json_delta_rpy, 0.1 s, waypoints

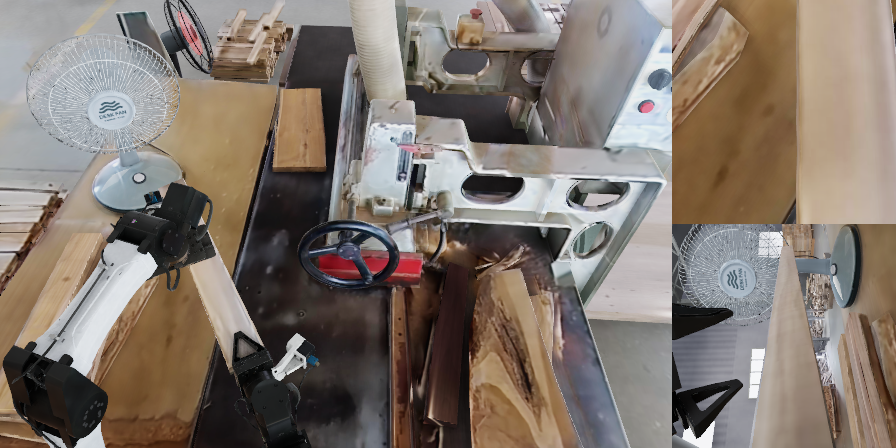R 293 -14 206, 85 53 0, -1 2 -100, 23. L 434 136 277, 52 31 -79, 51 -86 0, 94. Camera -157 -225 1019, 68 5 -73, 7 -100 0

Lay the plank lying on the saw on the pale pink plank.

{"right": {"position": {"x": -8.0, "y": 18.6, "z": 20.8}, "rotation": {"roll": 1.9, "pitch": -6.1, "yaw": 0.4}, "grip": 0.00}, "left": {"position": {"x": 1.2, "y": -1.3, "z": -0.6}, "rotation": {"roll": 1.9, "pitch": -0.6, "yaw": 3.4}}}
